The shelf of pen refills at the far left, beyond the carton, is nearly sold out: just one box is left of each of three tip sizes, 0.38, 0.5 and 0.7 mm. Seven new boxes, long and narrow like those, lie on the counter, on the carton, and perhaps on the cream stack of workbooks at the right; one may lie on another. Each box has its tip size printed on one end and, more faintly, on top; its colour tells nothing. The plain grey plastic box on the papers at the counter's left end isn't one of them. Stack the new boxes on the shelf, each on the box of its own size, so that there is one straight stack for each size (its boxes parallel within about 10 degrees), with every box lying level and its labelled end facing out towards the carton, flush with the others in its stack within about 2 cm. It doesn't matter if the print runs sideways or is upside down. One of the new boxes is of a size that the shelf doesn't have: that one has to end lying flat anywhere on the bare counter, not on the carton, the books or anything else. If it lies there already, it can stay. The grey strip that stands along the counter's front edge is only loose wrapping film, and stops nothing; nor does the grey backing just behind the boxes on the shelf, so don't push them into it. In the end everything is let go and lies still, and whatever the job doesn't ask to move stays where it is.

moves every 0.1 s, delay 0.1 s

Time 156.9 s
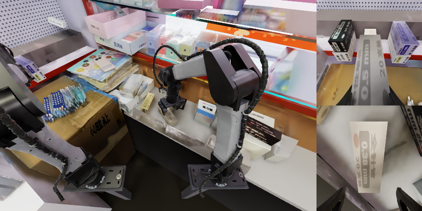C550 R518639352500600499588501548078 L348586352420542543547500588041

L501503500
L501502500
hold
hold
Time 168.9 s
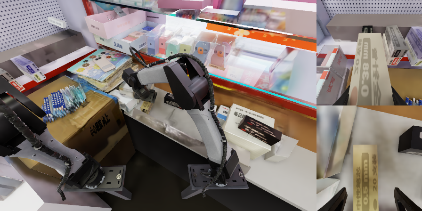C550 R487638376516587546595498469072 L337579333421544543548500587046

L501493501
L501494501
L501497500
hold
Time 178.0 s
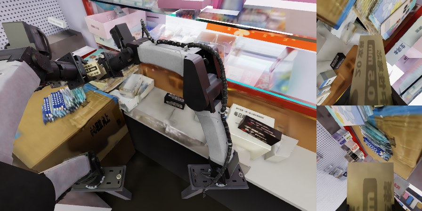C550 R435584360413549501538569439041 L438575351524558578463431562046

R500501498499499500531 L500502500499500500483
R509500494498498499521 L499500496499500503490
R518502491496497498500 L497498493500501506490
R540505487492498494500 L483489494503500518490
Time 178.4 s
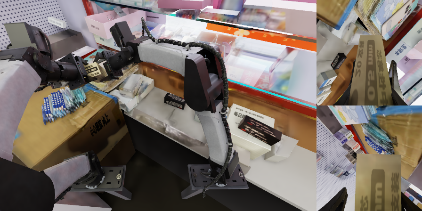C550 R436580359412547501537571440071 L438576351524559577463432564046

R560512482488499491500 L469480496507500529490
R578524483484502487500 L444480504506499542490
R586535481482504484500 L423481511505497551490
R589541480480506484500 L407487514500496558490
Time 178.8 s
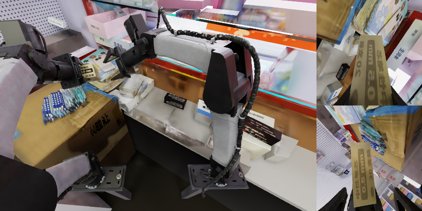C550 R456578356415553501539564434071 L426575352507562578484423562046

R591544480480508484500 L400492515496497562490
R593542480480510485500 L395486511492497564490
R593538479481512486500 L393476509489498566490
R592536475481513487505 L392468504485498566490
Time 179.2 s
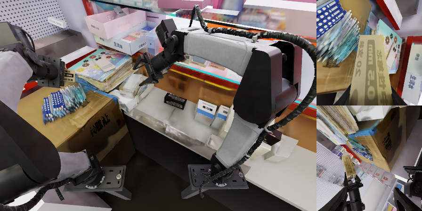C550 R486583353422563506536551422071 L398581355472566570521433571046

R591535471481514488505 L392463501482497565490
R590535466481516488500 L396463495479496560490
R589536461481517488500 L400464492476494556490
R586536455480518489500 L414466490478494546490
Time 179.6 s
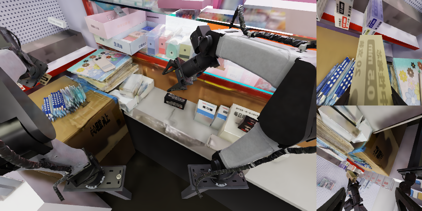C550 R515587349430570516522542412075 L369582355440558556547469583046

R584536451479519490500 L427468490482493538490
R581536446478520491500 L448468492489494528490
R577535442478521492500 L464467494494495521490
R573532439478523494500 L478467496498497515490
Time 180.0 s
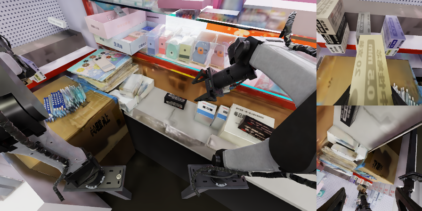C550 R544592339443577528500533406075 L354583354426551544550496587046

R571529438478524496500 L483467497501497512490
R571526442478525499500 L486470496502497510490
R570523446479525502500 L487472496503497509490
R570521453481522505500 L487473496503496508490
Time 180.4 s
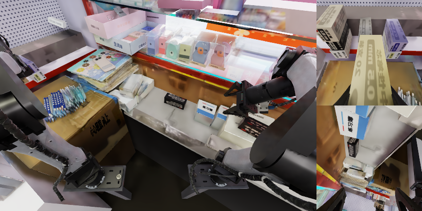C550 R573596326461584537468526409075 L353581354425549544550499586046

R572518460484520506500 L487474496504496508490
R572518467487515507500 L489476497503497507490
R570521470489513508500 L493484498502498505490
R557524474491509510500 L498492499
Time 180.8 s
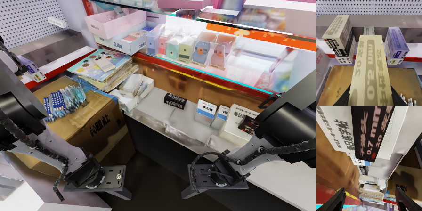C550 R602599317473588539446519418075 L349575353421543543548500588046

R545526477492507511500 L500497500
R524522482494504511500
R509518486495502511500
R496513490496501511500
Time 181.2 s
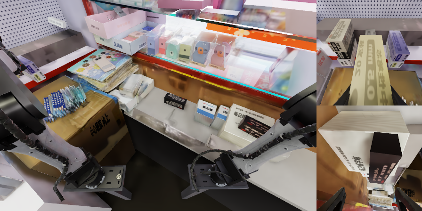C550 R618603313474589538440516422075 L349575353420543543547501588046

R491511492496500511500
R489511492496500511500
R488512492496500511500
R487512492496500512500
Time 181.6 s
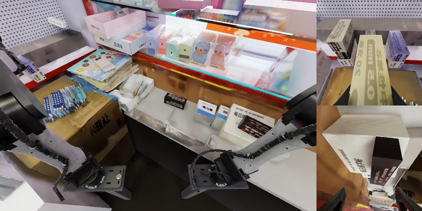C550 R618603313475589538440517422075 L349574353420542543547501588046

R487512492496501512500
R487511493496501511500
R489507494497500508500
R490504496498500506500
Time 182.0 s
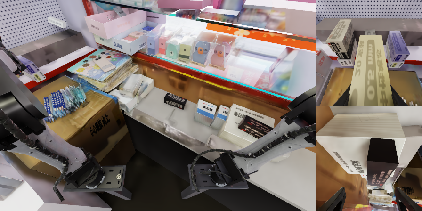C550 R617605312469588536439511422075 L349574353420542543547501588046

R493503497499500504500
R496502499
hold
hold
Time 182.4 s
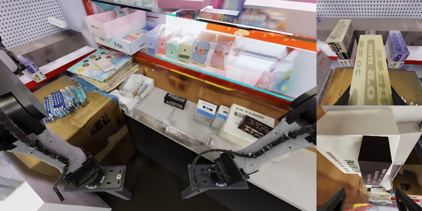C550 R615606311466587535439508421075 L349574353420542543547501588046

hold
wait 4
R502507503500500498500 L495501504500501500490
R503514505500501497500 L490502508500502499490
R501525507499501499500 L470504519499502498490
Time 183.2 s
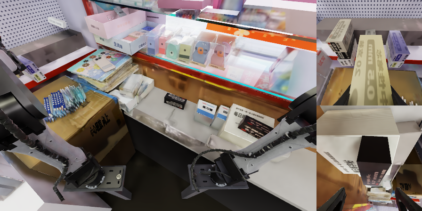C550 R615608311465587535438507421075 L349573353420542543548500588046

R499532508498501500500 L451512526497501496490
R496534508497500502500 L436517531496500496490
R495533507496500504500 L434520530496500496490
R499523506497500502500 L440516529498501499490
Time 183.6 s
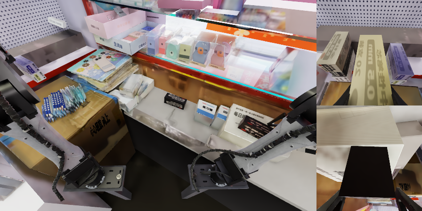C550 R611618312460586532439501421075 L330571363420542542546499589046

R501514505 L445511527500501501490
R503506504 L463519517
R503503503 L478530510497501498490
R503501503 L491534502496501496490
